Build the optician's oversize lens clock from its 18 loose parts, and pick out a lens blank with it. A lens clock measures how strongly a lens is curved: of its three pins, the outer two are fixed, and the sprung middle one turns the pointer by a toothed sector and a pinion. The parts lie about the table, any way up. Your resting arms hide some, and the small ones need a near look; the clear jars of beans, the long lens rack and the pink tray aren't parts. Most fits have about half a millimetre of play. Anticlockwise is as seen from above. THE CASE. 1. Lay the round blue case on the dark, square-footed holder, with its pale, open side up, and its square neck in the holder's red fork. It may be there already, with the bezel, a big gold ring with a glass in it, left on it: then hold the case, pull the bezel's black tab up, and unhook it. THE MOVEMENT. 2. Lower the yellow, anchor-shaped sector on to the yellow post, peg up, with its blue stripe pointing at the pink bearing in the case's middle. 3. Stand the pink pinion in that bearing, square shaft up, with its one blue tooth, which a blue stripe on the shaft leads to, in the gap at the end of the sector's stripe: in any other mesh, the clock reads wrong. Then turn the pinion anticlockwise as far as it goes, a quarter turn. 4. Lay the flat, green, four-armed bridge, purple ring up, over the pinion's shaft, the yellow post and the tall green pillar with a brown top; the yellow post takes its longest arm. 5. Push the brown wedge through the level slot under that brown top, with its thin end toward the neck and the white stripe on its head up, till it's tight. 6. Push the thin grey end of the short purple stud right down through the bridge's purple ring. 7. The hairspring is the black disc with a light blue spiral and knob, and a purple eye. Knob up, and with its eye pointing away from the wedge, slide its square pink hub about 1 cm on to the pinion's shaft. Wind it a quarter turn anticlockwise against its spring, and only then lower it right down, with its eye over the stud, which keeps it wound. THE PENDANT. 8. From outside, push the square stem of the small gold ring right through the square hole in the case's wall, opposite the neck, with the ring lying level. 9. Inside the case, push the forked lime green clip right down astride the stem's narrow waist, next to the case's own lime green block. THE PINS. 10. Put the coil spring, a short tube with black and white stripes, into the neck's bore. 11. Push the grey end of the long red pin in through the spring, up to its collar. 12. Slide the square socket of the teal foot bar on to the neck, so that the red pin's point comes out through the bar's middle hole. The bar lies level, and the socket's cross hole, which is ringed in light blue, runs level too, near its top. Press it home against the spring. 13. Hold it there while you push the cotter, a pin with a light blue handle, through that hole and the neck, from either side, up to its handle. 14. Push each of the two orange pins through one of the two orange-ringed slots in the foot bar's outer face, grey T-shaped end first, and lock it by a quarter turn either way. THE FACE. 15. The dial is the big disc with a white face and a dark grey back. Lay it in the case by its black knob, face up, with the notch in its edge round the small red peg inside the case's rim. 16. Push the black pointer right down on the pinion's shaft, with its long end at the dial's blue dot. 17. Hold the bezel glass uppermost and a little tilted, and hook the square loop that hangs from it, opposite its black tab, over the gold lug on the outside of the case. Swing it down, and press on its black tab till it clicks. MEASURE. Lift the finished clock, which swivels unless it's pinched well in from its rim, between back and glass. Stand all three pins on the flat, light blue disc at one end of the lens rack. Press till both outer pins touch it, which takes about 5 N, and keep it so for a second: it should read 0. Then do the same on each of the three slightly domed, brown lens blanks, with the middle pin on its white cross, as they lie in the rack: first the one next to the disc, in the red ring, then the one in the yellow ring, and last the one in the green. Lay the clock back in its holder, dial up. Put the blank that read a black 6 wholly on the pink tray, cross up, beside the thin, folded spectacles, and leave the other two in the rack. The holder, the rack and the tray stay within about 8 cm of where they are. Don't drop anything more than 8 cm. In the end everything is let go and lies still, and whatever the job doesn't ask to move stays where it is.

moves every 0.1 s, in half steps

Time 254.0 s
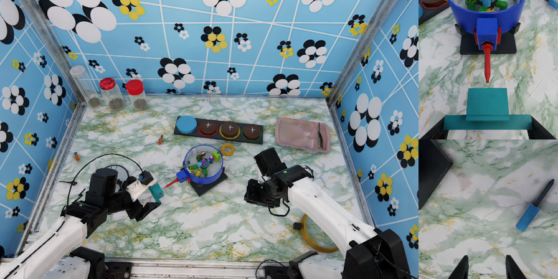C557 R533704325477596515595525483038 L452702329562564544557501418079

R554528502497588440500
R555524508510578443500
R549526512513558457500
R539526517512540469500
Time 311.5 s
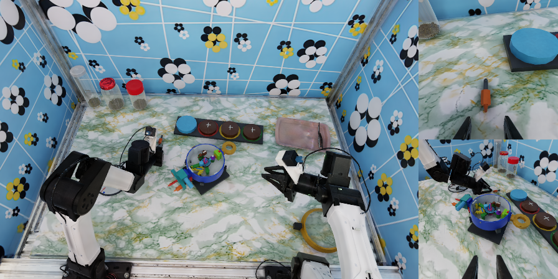C557 R537669333417533545548501588019 L446714386516547587598502481033

L499490508
L498492506
L498496504
L498498502
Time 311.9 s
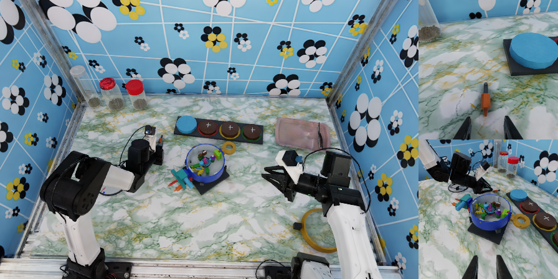C557 R537669333417533545548501588019 L447713387516546587598501481033

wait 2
L499510510
L500518520
L500522522
L501522518
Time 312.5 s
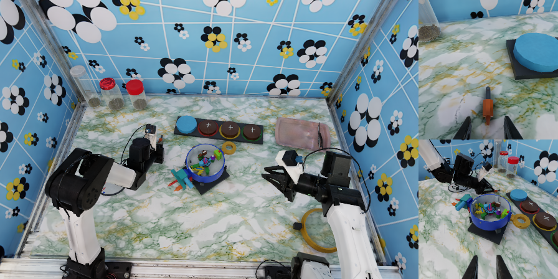C557 R537669333417533545548501588019 L446715390515546587598501482033

L503518514
L505514514
L505512512
L505512512
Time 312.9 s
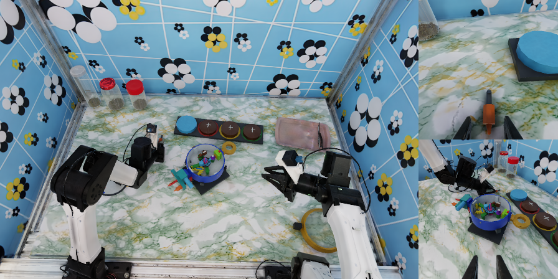C557 R537669333417533545548501588019 L446717392515546588598501483033

L505514512
L505516512
L504514506
L504510502
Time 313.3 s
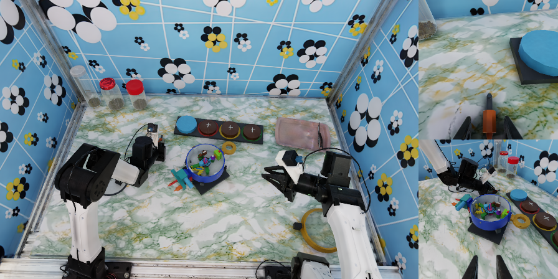C557 R537669333417533545548501588019 L447719394515546588599501483033

L504504500
L504504500
L504504498
L504506498
L504504498
L502504498
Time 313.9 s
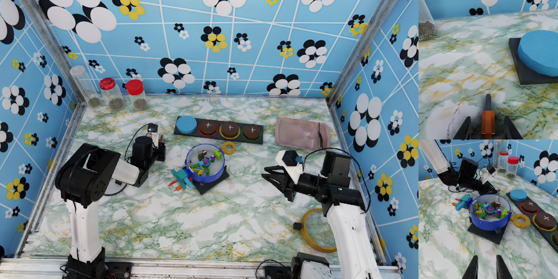C557 R537669333417533545548501588019 L447719394516546587598500482033

L502504498
hold
L500502498500502500466
L500500498500502500466
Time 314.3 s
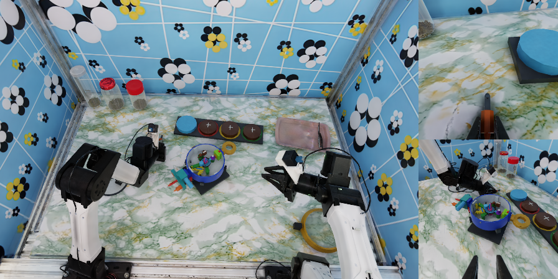C557 R537669333417533545548501588019 L447719394516546587598500482013

L500500500500502500486
L500500498500500500489
L498500500500500500489
L498500500500500500489
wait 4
L498478494
L495458488
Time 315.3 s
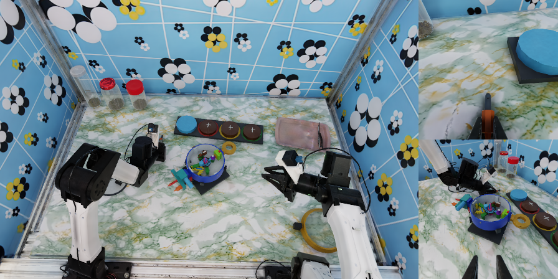C557 R537669333417533545548501588019 L447719394517546587598500481012

L496432480497504486490
L498410472496508472490
L503408464490514451490
L512422453481520435490
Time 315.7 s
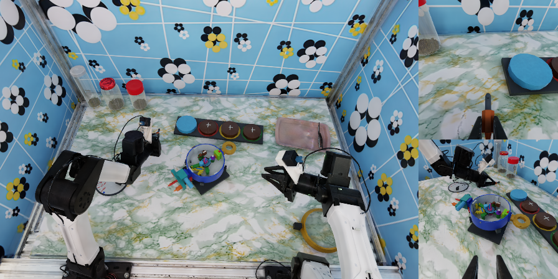C557 R537669333417533545548501588019 L446705392526542587597488478012

L523444438472528426490
L531452427466534420490
L538454417462538419490
L541452411460540417490
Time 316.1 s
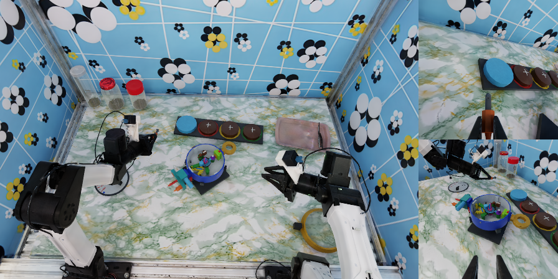C557 R537669333417533545548501588019 L446697385550537578582451470012

L545454402456544419490
L546460396454546421490
L546466388450550426490
L545468382451552430490
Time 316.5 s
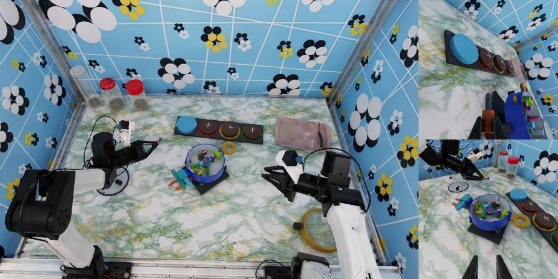C557 R537669333417533545548501588019 L450694372575529559552419473012

L543468376451554434490
L538468373451556436490
L532476371452556444490
L526484372452556449490
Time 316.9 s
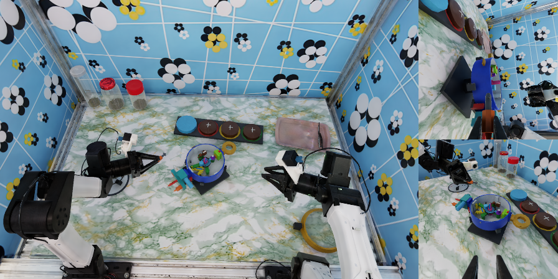C557 R537669333417533545548501588019 L455692355593514534520403486012

L522504394459548463490
L518518414468538472490
L514522441481526483490
L511526457491518491490
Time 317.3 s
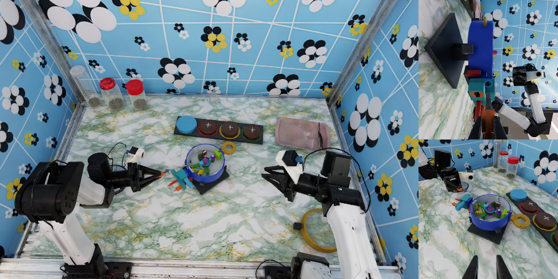C557 R537669333417533545548501588019 L457697344598506517506400501012

L510524471498512494490
L510526477502508496490
L509518481500506498490
L507504485
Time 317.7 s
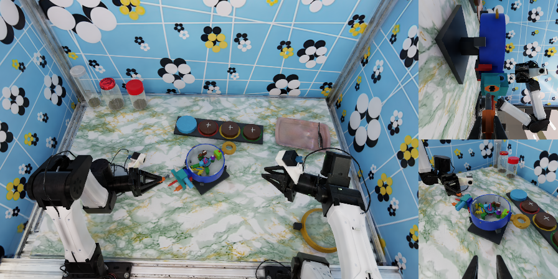C557 R537669333417533545548501588019 L457702342599504516504400501012

L507494489
L507494489
L507494489
L507496489
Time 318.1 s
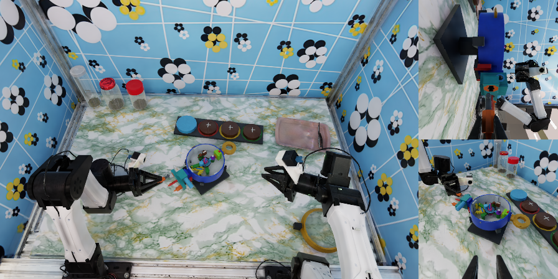C557 R537669333417533545548501588019 L457702342599504515504400500012

L505496490
L503496492
L502496494
hold
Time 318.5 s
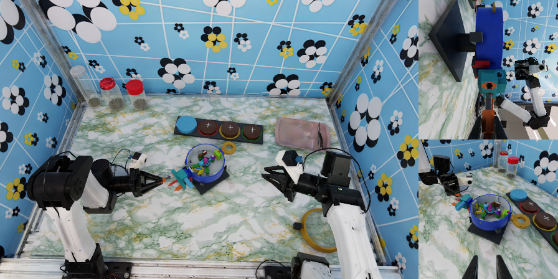C557 R537669333417533545548501588019 L458701341599504514504400500012

hold
hold
hold
L504502504
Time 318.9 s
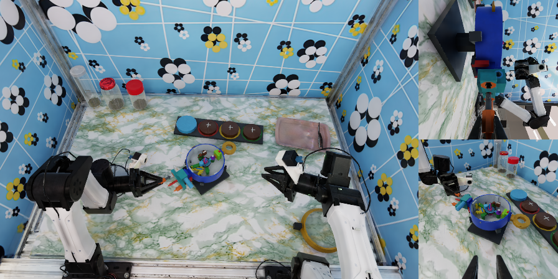C557 R537669333417533545548501588019 L458701341599504513504400500012

L511500507
L513500511
L509500513
L503500518
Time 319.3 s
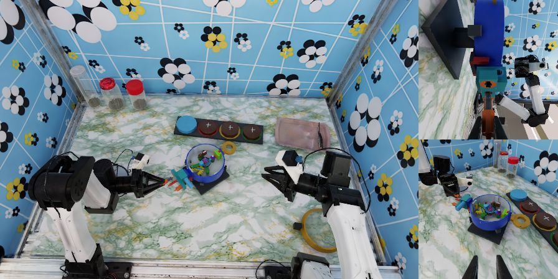C557 R537669333417533545548501588019 L460701340599504511503400502012

L500500520502494500490
L500502520502494500490
L499502518502494500490
L499504518502494500490
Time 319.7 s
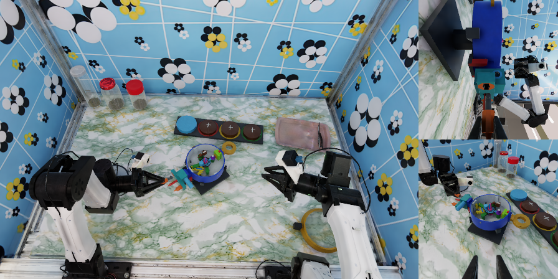C557 R537669333417533545548501588019 L460700341599503511503400501012

L499504514
L499502510
L498500504
L500500502
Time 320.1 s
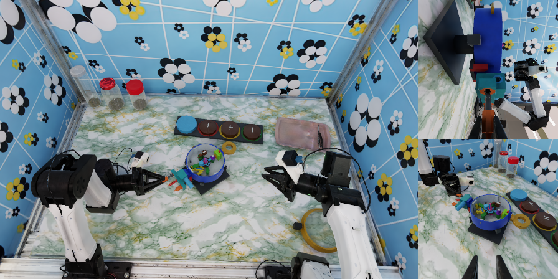C557 R537669333417533545548501588019 L460701342599503513503400500012

hold
hold
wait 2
L502502500
L504504502
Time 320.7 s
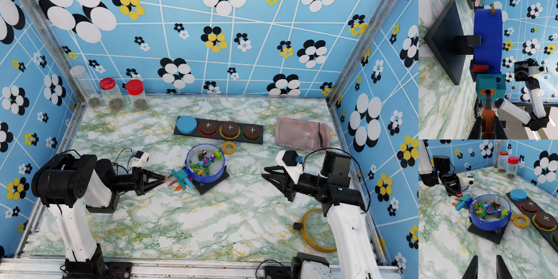C557 R537669333417533545548501588019 L460701342599503513503400500012

L506504504
L506502506
L507500508
L509498507
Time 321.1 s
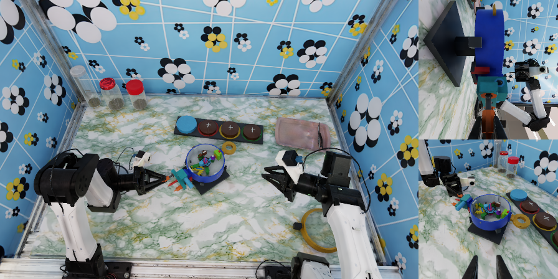C557 R537669333417533545548501588019 L461701343599503513503400500012

L508500505
L508500505
L504500504
L504500502
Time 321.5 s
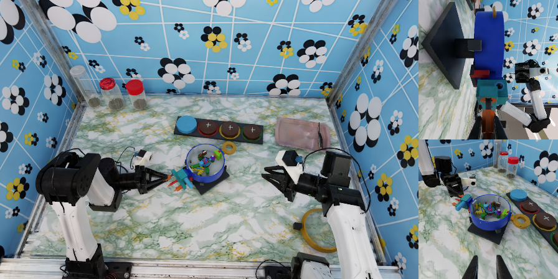C557 R537669333417533545548501588019 L462701344599503513503400500012

hold
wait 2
L504500502
L508500505
L511500507
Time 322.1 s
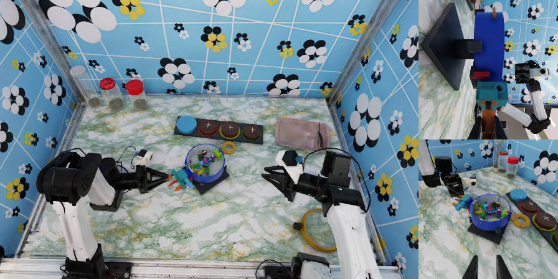C557 R537669333417533545548501588019 L463701344599503513503400500012

L511500507498498500490
L511500507
L511500507
L506500506
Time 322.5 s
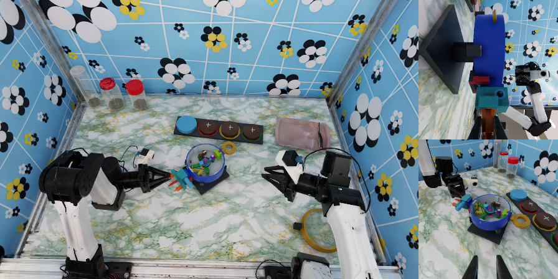C557 R537669333417533545548501588019 L464701346599503514503400501012

L504500502
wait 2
L502500500502502502490
L502500502504504502490
L502498502506504504490
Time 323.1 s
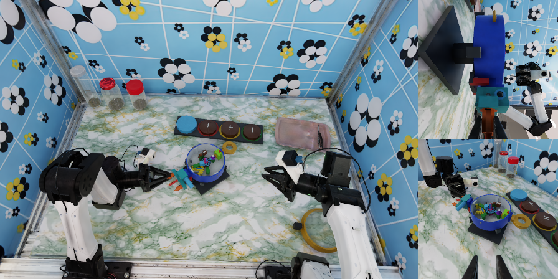C557 R537669333417533545548501588019 L464701346599504514504400499012

L500498500506504506490
L500498500509502507490
L500498500509500507490
L500498500511500509490
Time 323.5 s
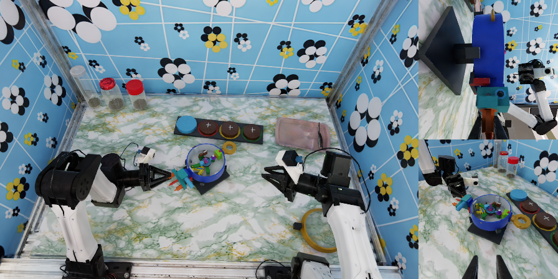C557 R537669333417533545548501588019 L464701346599506513506400495012

L500498498511500509490
L500498498511500509490
L500498500513500509490
L500498500513500511490
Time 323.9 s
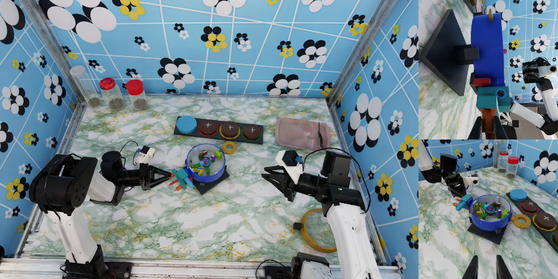C557 R537669333417533545548501588019 L465701346599509513510401490012

L500498498513500511490
L500498498515500513490
L500498498517500513490
L500500498517502515490
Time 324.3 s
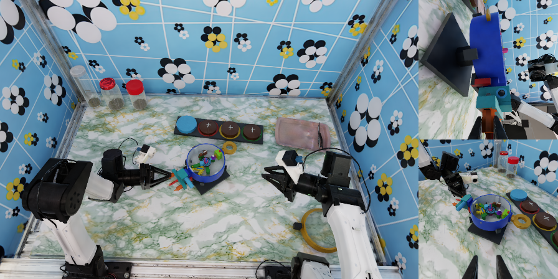C557 R537669333417533545548501588019 L465701346598513514516403483012

L500498500519502515490
L500498498521500516490
L500498498525500518490
L500498498528500522490
